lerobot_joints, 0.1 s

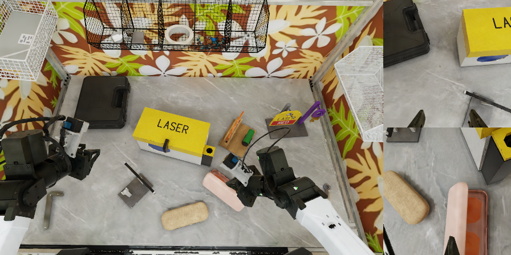R joints 21 70 45 -39 -29 -24, 228 -128 130, 19 60 -78, 82 -54 -21, 0. L joints 4 61 60 -48 16 17, 295 277 239, 65 -24 -72, -34 -94 1, 45. Camera 66 -2 834, 46 -1 -89, 1 -100 1
{"right_j1.pos": 20.9, "right_j2.pos": 69.7, "right_j3.pos": 45.3, "right_j4.pos": -38.8, "right_j5.pos": -28.8, "right_j6.pos": -24.4, "right_grip.pos": 0, "left_j1.pos": 3.8, "left_j2.pos": 61.0, "left_j3.pos": 60.4, "left_j4.pos": -48.0, "left_j5.pos": 16.3, "left_j6.pos": 17.2, "left_grip.pos": 48}

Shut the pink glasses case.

{"right_j1.pos": 23.0, "right_j2.pos": 69.6, "right_j3.pos": 43.2, "right_j4.pos": -38.8, "right_j5.pos": -25.9, "right_j6.pos": -21.4, "right_grip.pos": 0, "left_j1.pos": 3.8, "left_j2.pos": 61.0, "left_j3.pos": 60.4, "left_j4.pos": -48.0, "left_j5.pos": 16.3, "left_j6.pos": 17.2, "left_grip.pos": 47}
